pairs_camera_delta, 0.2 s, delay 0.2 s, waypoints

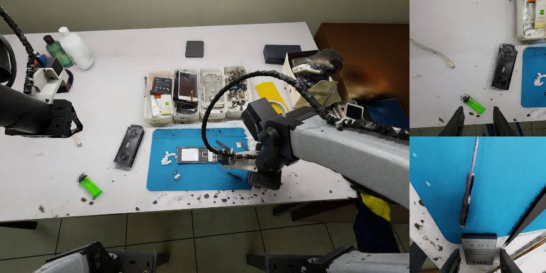R 144 106 550, 1 48 87, 25 -85 47, 46. L -287 -20 442, 0 15 99, 100 1 -1, 35. Camera 552, 0 -47 -88

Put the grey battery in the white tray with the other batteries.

R: position x=+0 y=+1 z=+1 rotation rx=-0.3 ry=+0.1 rz=-0.1 grip=-4 | L: position x=+1 y=+2 z=+1 rotation rx=-0.1 ry=+0.5 rz=+0.2 grip=-1
